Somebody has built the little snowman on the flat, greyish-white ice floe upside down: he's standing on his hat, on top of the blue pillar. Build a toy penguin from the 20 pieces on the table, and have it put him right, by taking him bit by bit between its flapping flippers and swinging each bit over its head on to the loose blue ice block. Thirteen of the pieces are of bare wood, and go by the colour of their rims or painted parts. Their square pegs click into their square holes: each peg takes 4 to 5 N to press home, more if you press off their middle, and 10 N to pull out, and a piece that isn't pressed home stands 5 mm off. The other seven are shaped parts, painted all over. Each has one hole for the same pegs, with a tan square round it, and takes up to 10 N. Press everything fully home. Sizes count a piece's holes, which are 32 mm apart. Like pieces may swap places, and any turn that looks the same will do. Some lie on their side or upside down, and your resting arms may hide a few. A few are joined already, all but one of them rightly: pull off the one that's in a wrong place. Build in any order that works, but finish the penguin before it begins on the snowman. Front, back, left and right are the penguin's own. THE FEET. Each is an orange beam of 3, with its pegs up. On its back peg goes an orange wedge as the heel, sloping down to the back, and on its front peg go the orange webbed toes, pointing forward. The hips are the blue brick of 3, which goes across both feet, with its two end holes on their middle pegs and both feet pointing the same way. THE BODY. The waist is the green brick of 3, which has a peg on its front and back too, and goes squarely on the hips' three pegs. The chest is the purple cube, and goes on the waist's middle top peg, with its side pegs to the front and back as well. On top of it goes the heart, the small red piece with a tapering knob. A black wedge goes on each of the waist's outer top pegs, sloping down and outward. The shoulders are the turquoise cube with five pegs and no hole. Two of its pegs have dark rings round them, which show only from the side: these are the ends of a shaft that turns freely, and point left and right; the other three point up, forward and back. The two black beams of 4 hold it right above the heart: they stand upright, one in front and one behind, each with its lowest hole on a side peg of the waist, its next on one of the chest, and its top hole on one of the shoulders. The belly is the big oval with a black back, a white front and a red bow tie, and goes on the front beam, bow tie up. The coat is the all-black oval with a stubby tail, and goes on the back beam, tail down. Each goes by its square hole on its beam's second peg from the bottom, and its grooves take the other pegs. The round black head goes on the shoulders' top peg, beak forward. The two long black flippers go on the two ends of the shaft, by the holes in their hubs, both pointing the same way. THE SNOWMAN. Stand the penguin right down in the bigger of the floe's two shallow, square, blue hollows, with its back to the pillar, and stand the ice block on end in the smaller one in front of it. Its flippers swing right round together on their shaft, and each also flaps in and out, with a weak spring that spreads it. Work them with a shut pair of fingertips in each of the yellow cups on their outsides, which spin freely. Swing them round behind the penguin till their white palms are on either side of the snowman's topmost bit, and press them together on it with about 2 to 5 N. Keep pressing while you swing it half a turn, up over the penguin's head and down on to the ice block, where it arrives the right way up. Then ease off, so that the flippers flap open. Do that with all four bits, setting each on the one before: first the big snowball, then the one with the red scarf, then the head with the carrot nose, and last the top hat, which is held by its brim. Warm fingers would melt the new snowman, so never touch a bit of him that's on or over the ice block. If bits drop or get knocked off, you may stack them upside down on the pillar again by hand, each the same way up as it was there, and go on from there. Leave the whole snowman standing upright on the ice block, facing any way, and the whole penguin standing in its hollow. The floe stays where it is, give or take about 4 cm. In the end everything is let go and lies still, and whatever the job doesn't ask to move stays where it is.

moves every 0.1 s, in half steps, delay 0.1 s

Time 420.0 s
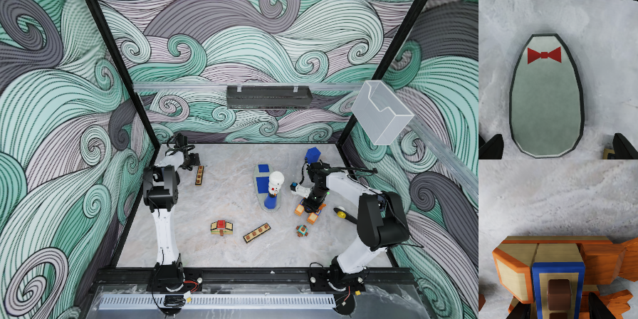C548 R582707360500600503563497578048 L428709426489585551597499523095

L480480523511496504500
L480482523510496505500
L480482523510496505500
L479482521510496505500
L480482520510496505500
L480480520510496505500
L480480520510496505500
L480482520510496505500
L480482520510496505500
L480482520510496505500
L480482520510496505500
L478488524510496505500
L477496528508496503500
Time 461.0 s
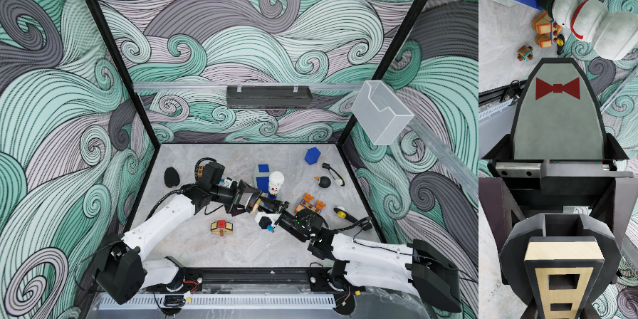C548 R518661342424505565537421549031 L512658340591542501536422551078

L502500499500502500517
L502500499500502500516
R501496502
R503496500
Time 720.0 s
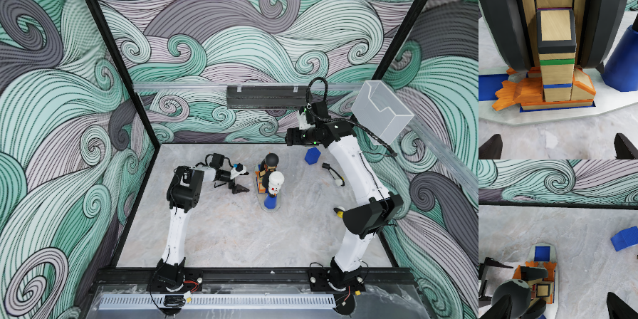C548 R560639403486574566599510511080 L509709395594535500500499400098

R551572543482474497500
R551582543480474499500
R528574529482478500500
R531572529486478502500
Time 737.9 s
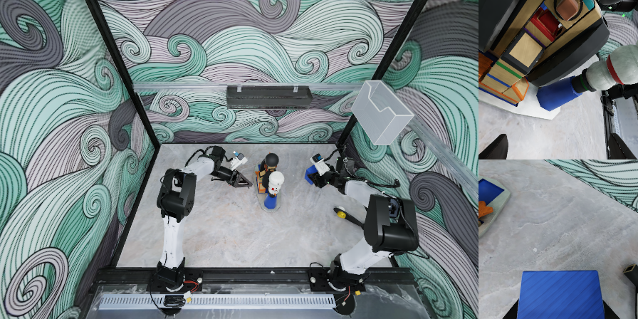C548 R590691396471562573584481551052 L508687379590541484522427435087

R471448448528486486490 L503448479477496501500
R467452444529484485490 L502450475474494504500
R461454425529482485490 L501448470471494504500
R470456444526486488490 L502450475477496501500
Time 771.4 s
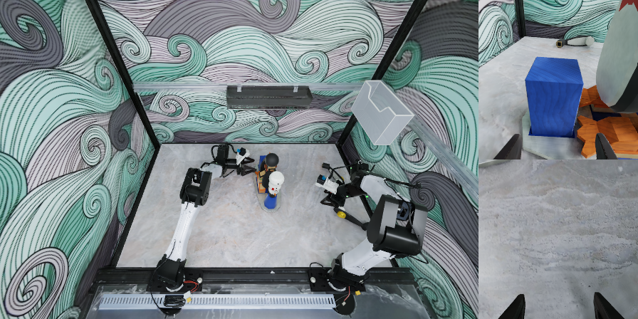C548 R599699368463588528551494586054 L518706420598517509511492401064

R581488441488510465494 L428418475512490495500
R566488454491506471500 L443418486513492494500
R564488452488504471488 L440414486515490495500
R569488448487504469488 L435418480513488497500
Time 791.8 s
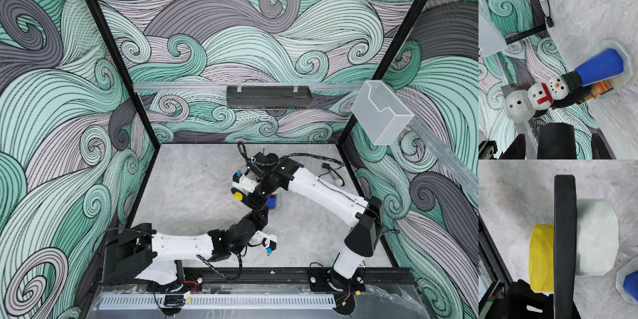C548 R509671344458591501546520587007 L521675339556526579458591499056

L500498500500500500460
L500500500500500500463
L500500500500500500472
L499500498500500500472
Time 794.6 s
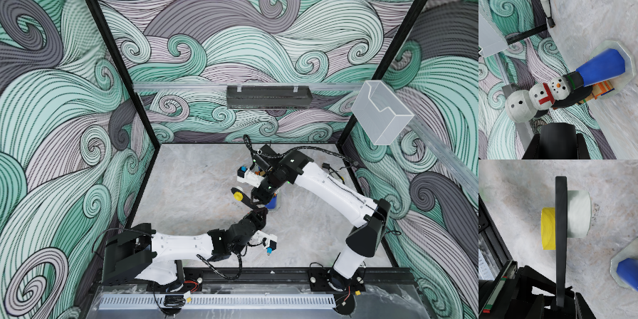C548 R513662343459591500547521586025 L521674340556526579458591500029

R500488503
R500488503
R500488503
R500488503
R500488503
R500490503
R501494502
hold
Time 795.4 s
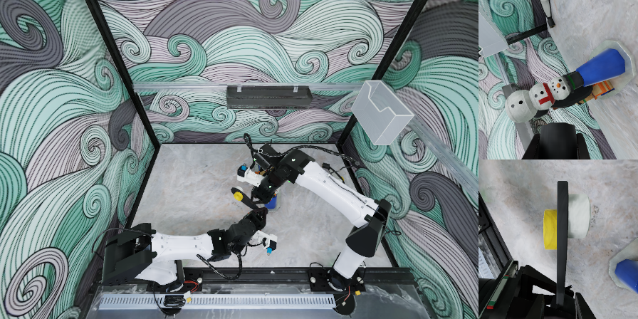C548 R513661343458591501546520586025 L521674340556526579458591500029

hold
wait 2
R511500498
R523500496500498503500
R550504488500496506500
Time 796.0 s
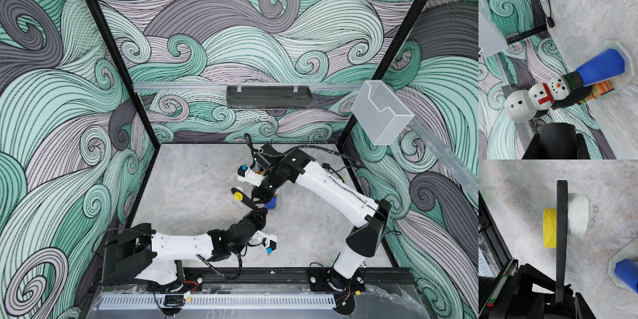C548 R514660343458591501546520587025 L521674339556526579458591500029

R571512478499492508500
R557512480499492508500
R554512483500490513500 L500500503497500500490
R555516487500488516500 L498500504496500498490
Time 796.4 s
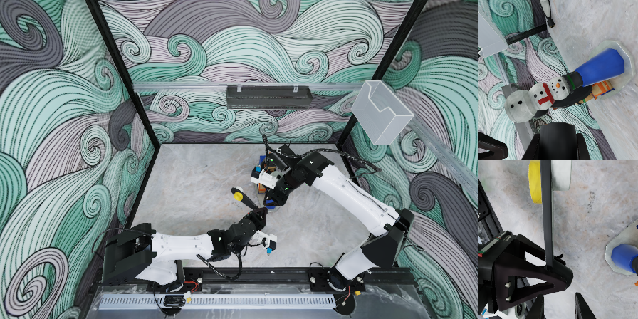C548 R525660341455589501544522587025 L521674339556526579458591500029

R572524485500488516500 L498500504493500498490
R549516489502488514500 L500498506495500497490
R544514493507486520500 L499498508489502494490
R550520499509484526500 L499496511484504490490
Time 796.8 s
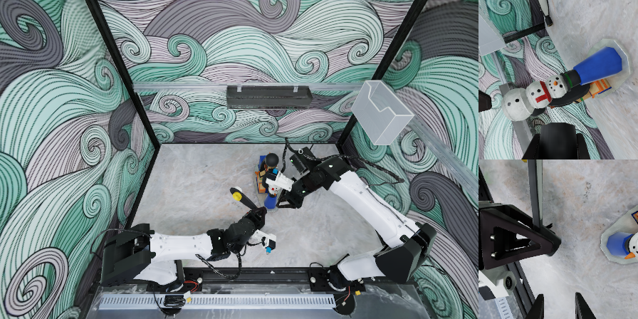C548 R536662340450586501543524587025 L520675340555527579458591498029

R564526503509484529500 L498494513480504489490
R568522508516484534500 L497492515470506484490
R562518507523482539500 L499490517463506479490
R542516503520482533500 L503488513467506481490
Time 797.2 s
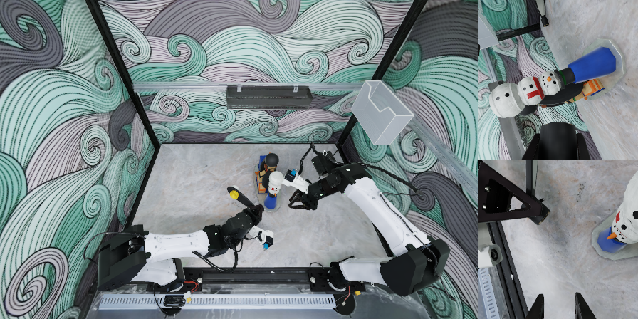C548 R550665342438578505537524589025 L517676343556533576463592488029

R539514508529482533500 L505490512463508479490
R542514514533484535500 L505494512458508479490
R547518536539490535500 L500492518452506475490
R539516554542492533500 L502488514452506472490
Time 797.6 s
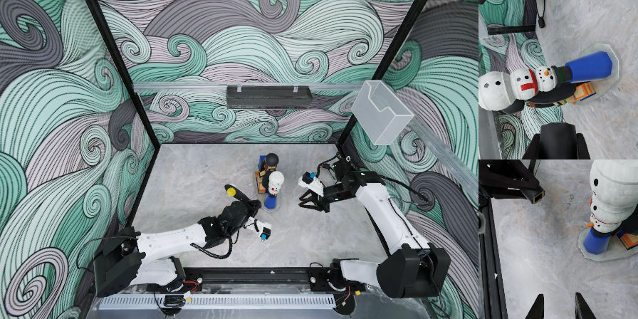C548 R558667344428569511533519593025 L515675347558539571470592474029

R516512547534490527500 L505490503462508477490
R503516558525488523500 L507492499463508479490
R498518568521488521500 L507490502463508479490
R498518571517490520500 L505486506465504480490
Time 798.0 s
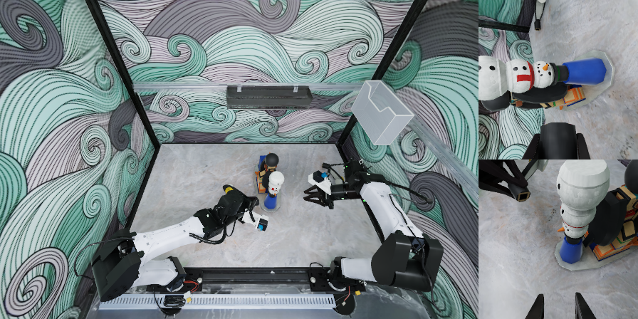C548 R565669354420555522529503596025 L513676350562547563480587454029

R490514580515486514500 L507486508465504480490
R480506584511482509500 L508492503465504480490
R474508589505478506500 L505496506463504482490
R473514560500482506500 L508500503470504486490
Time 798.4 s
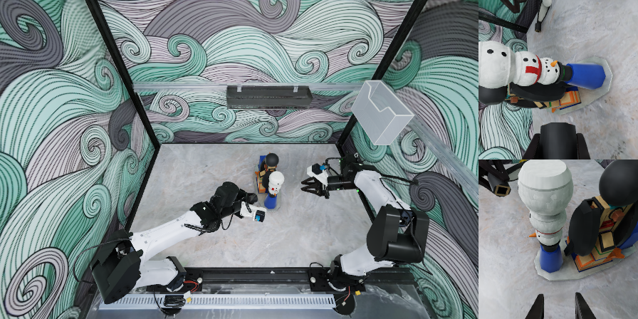C548 R565671368416550522523497597025 L511674353566550557489580442029

R471518552495480507500 L508498503470504486490
R469522550490478506500 L508496503468504485490
R465522567490476506500 L505494509467502483490
R471526543487480506500 L505494506473502487490
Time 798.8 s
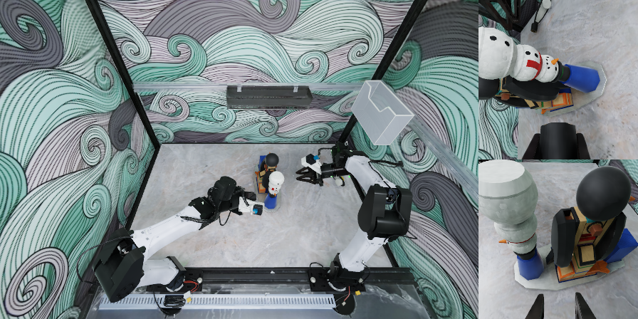C548 R562671381415550515514493599025 L510674354568553551495573431029

R472528535484480506500 L507496505471504485490
R470524539484478506500 L505496506467502483490
R466526553485478507500 L504494510465502480490
R455532536481480506500 L502492511459500477490
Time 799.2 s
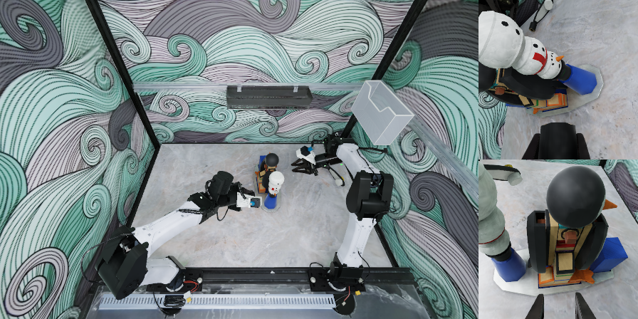C548 R560672391414550509505491599025 L509674356570555546500565424029

R446532515477484507500 L502492511454500474490
R444522493478488506500 L500492513448500474490
R444518485478494506500 L502492511447500472490
R462520480480498504500 L502490509445500471490
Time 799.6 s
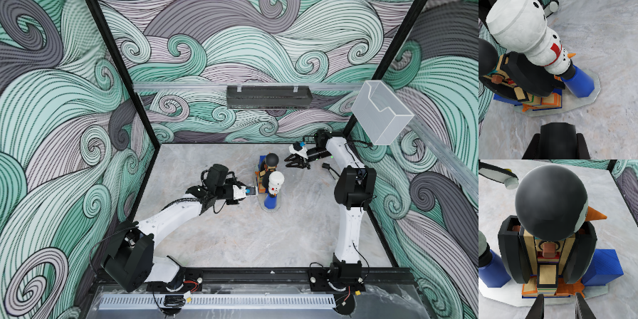C548 R553674399413550501495491599025 L507674360574555538511547412029

R477520486480500504500 L501492507444500469490
R487518488483502504500 L501490507444500469490
R489514491485502505500 L499490508444498469490
R491516489485500505500 L508492525452504472490
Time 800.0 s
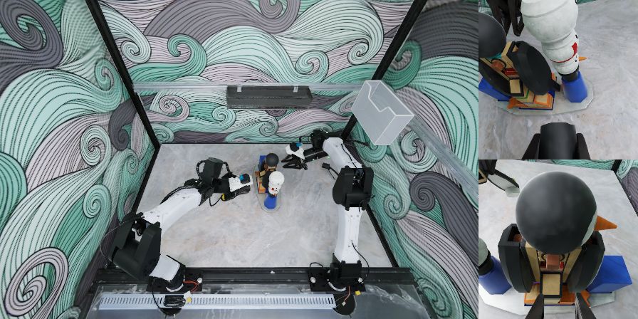C548 R550675399413549499494493600025 L505674363579554530519526405029

R490514488485500505500 L515496545458508476490
R490514488485500505500 L524502564470514484490
R490514488485500505500 L526506570480518489490
R490514488485500505500 L528508569488522492490
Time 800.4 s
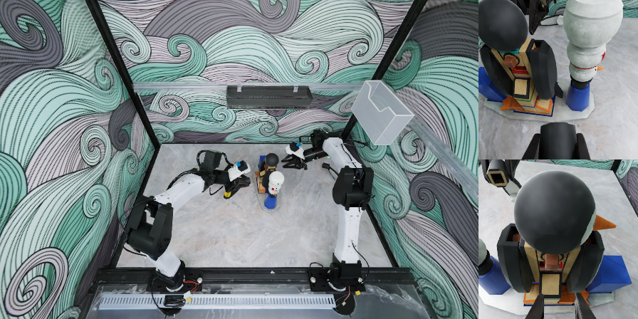C548 R550675399413549499495492600025 L506674374584551521522504402029

R490514488485500505500 L518506542492520494490
R490514488485500505500 L517510541493520495490
R491516489484500503500 L517510541493518495490
R492516488486500502500 L520510551495518494490
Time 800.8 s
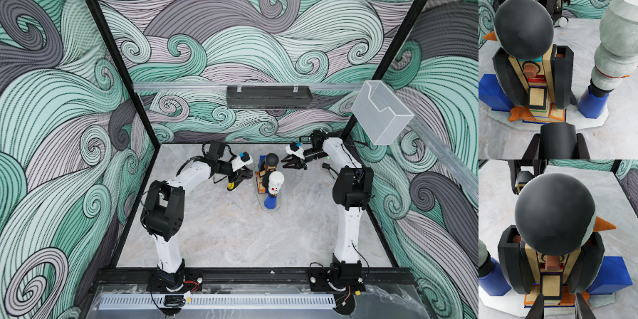C548 R550675398412548499495493600025 L510675384585550515516502401029

R493514492489500502500 L514516538493516495490
R496516495490500501500 L517514522490514495490
R496514495490500501500 L520510511490514495490
R499516496492500499500 L525508507492512494490
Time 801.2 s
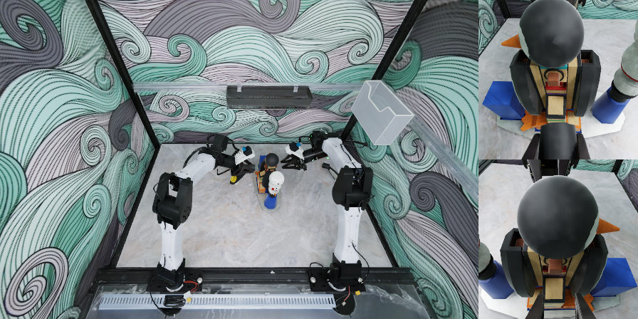C548 R550675398412548498495495600025 L512677393586550512512502401029

R497514497492500499500 L524508503493512495490
R497516497492500499500 L521510500493510495490
R497516497492500499500 L524508495493510495490
R497516497492500499500 L528508492493510495490
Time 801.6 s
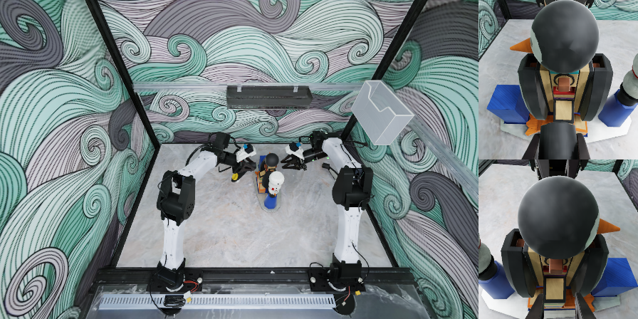C548 R549675398412548498495496600025 L514677395586550511512502401029

R497516497492500499500 L529508494493510495490
R497516497492500499500 L527508495493508495490
R497514497494500500500 L520508496492508497490
R499508498 L515508495492506497490
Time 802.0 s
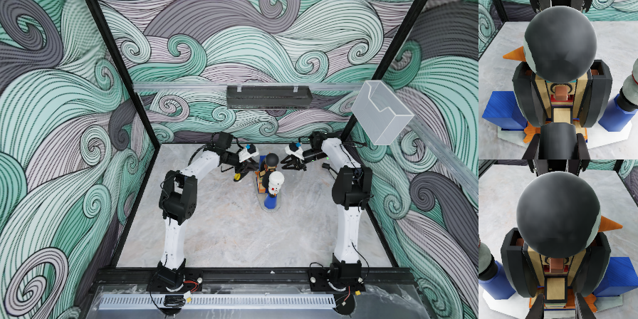C548 R549676398412548497495498600025 L517677395586549510510502400029

R499504498 L510508496492506497490
L509510495492506497490
L509510495492506497490
L509510495492506497490
L509510495492506497490
L509512495492506497490
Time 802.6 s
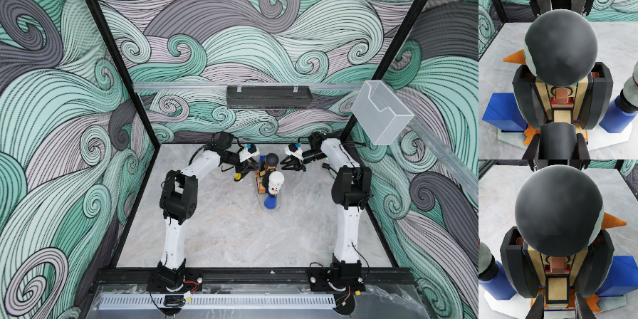C548 R549677397412548496495499600025 L517676396587549509509503400029

L509510492492504497490
L505504490495504497490
L505500490495504497490
L503500492497504497490
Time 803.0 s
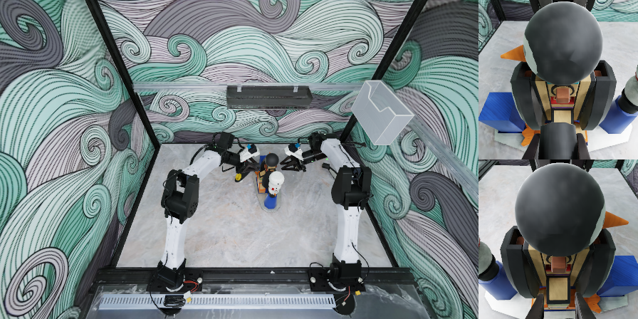C548 R549677397412548496495500600025 L518678396587549508509501400029

L503500492
L505500493
L503500492
L503500492
L503500492
L503500492
L503500492
L505500493
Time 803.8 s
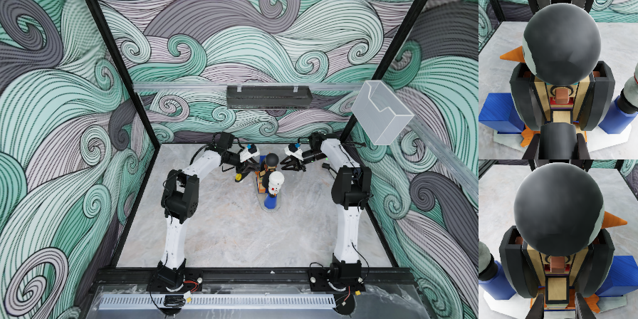C548 R549677397412548496495499600025 L518678395587549507508500400029

L503502495
L502502496
hold
hold
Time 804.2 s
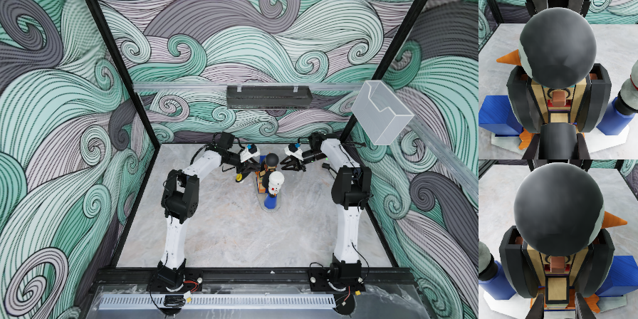C548 R549677397412548496495499600025 L518677395588548506507500400029

L499504498
L499504498
L499504498
L499504498
L499504498
L499504498
R497498500 L504504499
R492498499 L510504499
R486498499 L514504498497500500490
R483496499 L517502501
R487492500 L514502504
R490488501 L514500507
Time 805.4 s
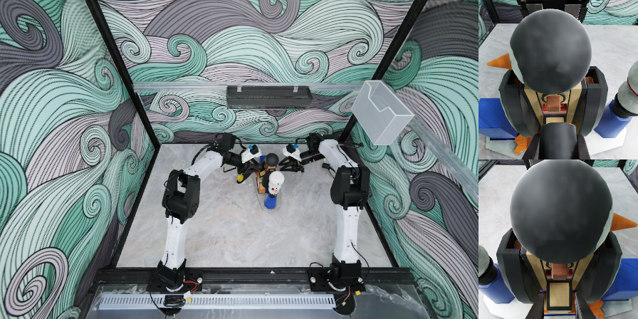C548 R547678397412548495494501600025 L520678394588548505506498400029

R490484501 L513496509500500500490
R493482501 L512492511
R496478501 L509492511
R498476501506502500500 L504494507
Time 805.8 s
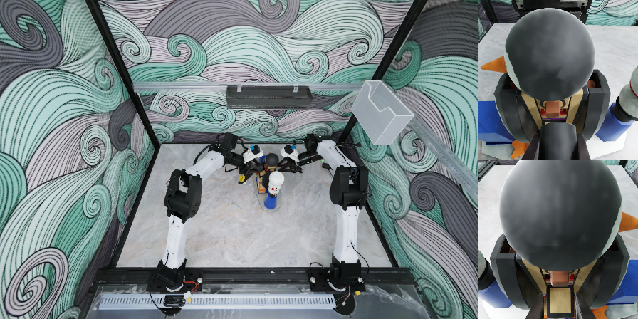C548 R545680397412548494495502600025 L522678394588548504505497400029

R501476502506502500500 L502494506
R500478500 L504494507
R500482500 L504494507
R500486500 L504494507
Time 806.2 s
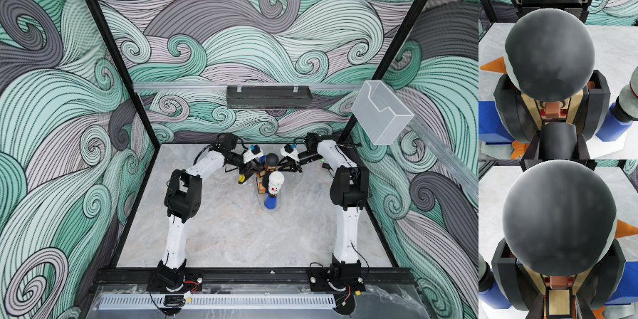C548 R545679397412548495495501600025 L522678394588548503505497400029

R502486499 L504494507
R502486499 L504494507
R502486499 L502494506
R500484500 L501498504
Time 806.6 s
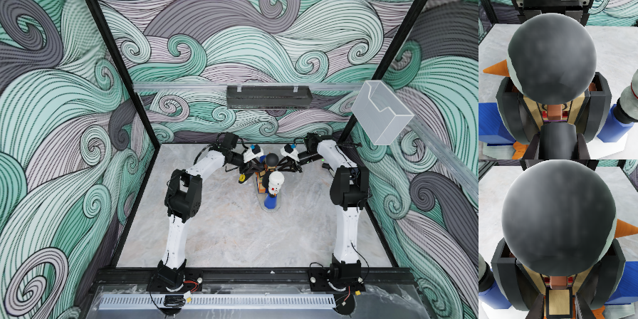C548 R545679397412548495495501600025 L522678394588548504505498400029

R500484500
R500486500
R500488500
R500490500
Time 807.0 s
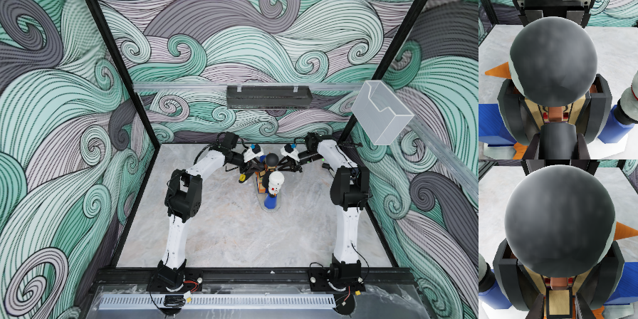C548 R545678397412548496495501600025 L522677395588548504506498400029

R501490502
R500490500
R500490500
R500490500
R500490500
R500490500
R500490500
R501494502
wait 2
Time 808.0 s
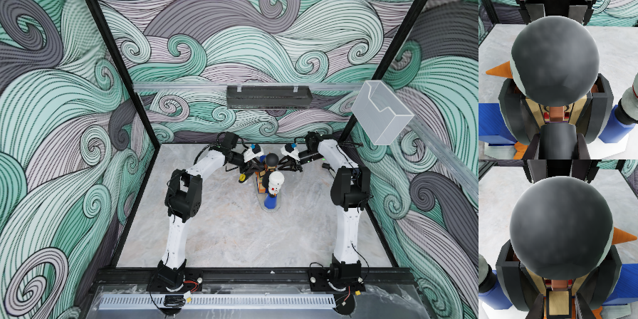C548 R545677397412548496495500600025 L522678395588548504506498400029

hold
R496500501 L503500500
R489500502 L506498500
R489500502 L506498500
R484500500 L507498499
R483500499 L508498501
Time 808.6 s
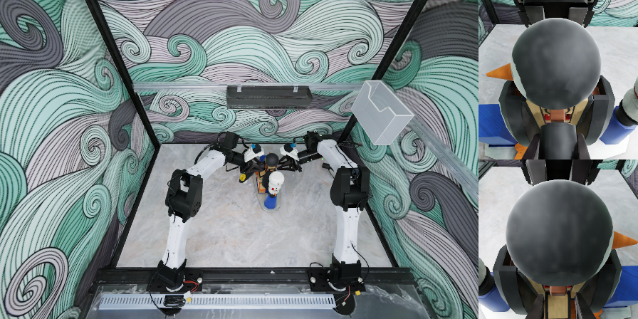C548 R544677397412548496495500600025 L523677395588548504506498400029

R487500498 L507500499
R493500498 L508500501
L508500501
L507500502
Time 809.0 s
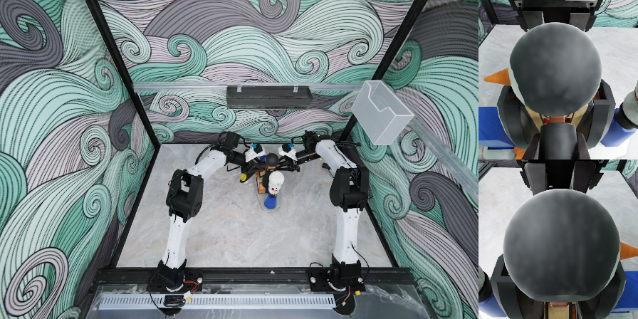C548 R542677397412548496495499600025 L524677395588548504506498400029

L504498502
hold
hold
hold
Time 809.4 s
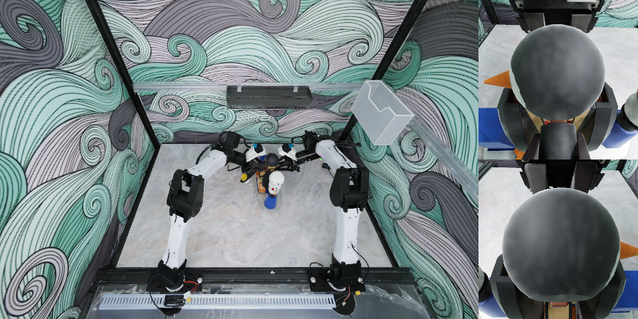C548 R542677397412548496495500600025 L525677395587548504506498400029

hold
R485494495500496506500 L523494490502504496490
R468488488501492510500 L545490482503506495490
R456482483499490514500 L554486474503512495490
R443476477500486518500 L562480465505518493490
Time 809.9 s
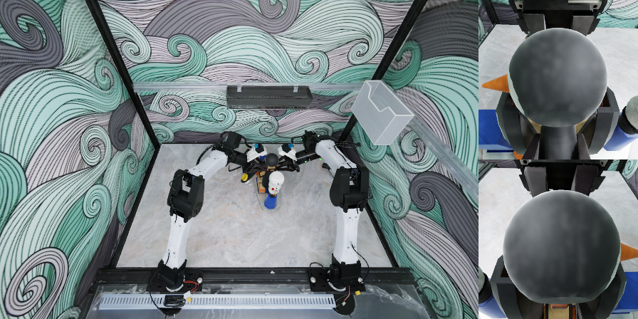C548 R542677397412547496495499600025 L526677395587549505507498400029

R443476477499486517500 L556480464503518492490
R446476478499486517500 L552480465506518492490
R446476478499486517500 L552482465508518491490
R446476478499486517500 L552482465508518491490
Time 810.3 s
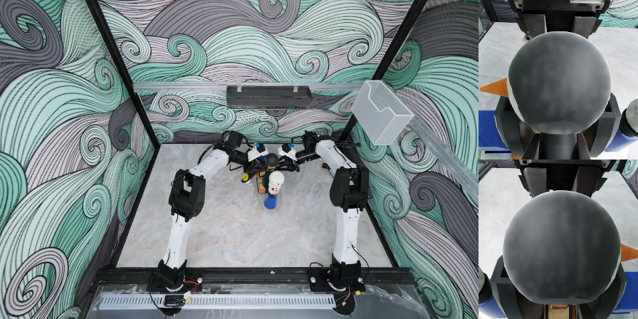C548 R542677397412547496495500600025 L527677395587550504507496400029

R446476478499488517500 L552482465508518491490
R446476478499488517500 L553482467508518491490
R446478478499486517500 L552482465508518491490
R446478478499486517500 L552482465508518491490
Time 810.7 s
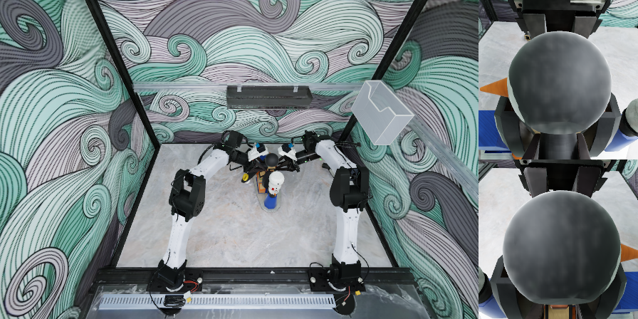C548 R542677397412547496495500600025 L526677395586550504507496400029

R446476478500486518500 L552482465509518489490
R446476478500486518500 L552482465509518489490
R446478478499486517500 L552482465509518489490
R446478478499486517500 L552482465509518489490
R446476478499488517500 L552482465509518489490
R500500500500500500500 L500500500500500500490
hold
L503500497
R496500498 L505500496
R496500498 L505500496
R496498498 L505498496
R496500498 L505500496
R496498498 L505500496
R496498498 L505500496
R496498498 L505500496
R496498498 L505500496
R496500498 L505500496
R496500498 L505498496
R496498498 L505498496
R507494499 L505500496500502500522
R516490500 L505500496500502500522
R533480501 L505498496500502500520
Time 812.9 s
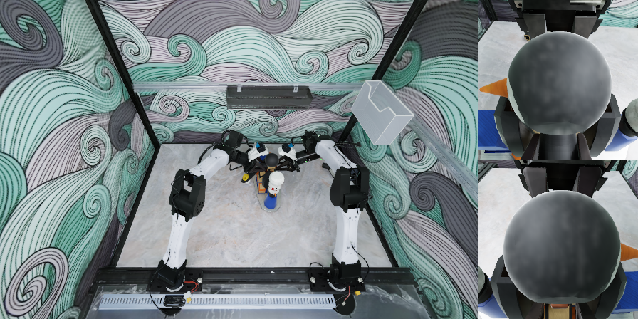C548 R542676396412547496495499600025 L527677395586550503506496400039

R551474504
R562482504494502500500 L496504501
R569500506489504496500 L494504502
R568528505481508490500 L494504502
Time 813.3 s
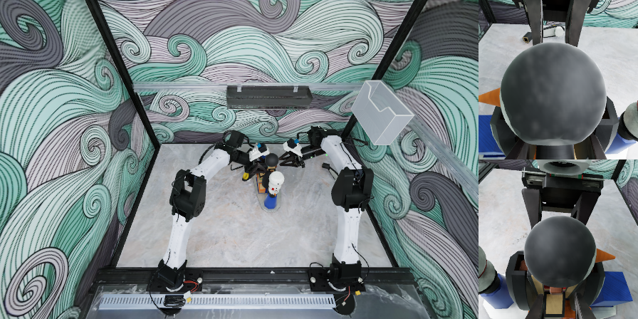C548 R547668397412547498495494600025 L528677395587550503506496400050

R566544506476512484500 L494504502
R576560511471520472500 L494506500
R588570519470526465500 L494508500
R596576523467532459500 L493508501
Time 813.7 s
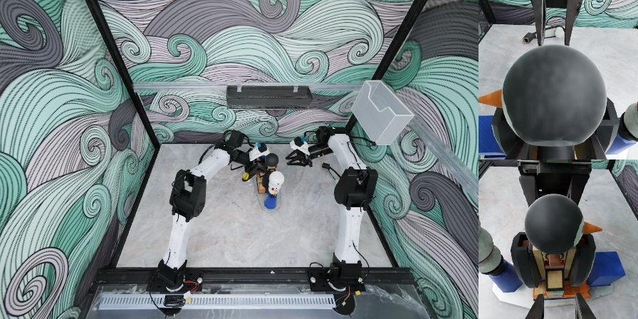C548 R555669398414551501500500600025 L528676395587550503506497400050

R600578524468534457500 L494508500
R602576526468538457500 L494508500
R603574527471538457500 L494506500
R604570529473542457500 L494508500
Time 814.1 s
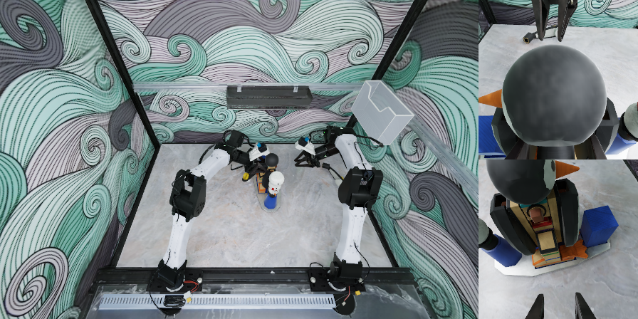C548 R567675400424565506517511598025 L528676395587550503506497400050

R607568529475542458500 L493508501
R609566528477544459500 L493508501
R610562526477546459500 L494508500
R612560525479548460505 L493508501
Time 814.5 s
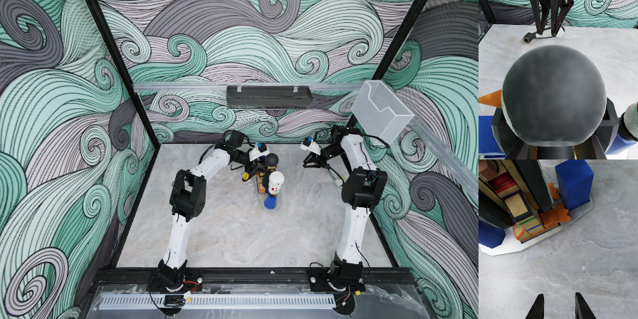C548 R580680403438578512537515592025 L528676395587550503506497400050

R612558522480550462505 L493508501
R613556521481550463500 L494508500
R614554518483550462500 L493506501
R615550517484552463500 L493508501
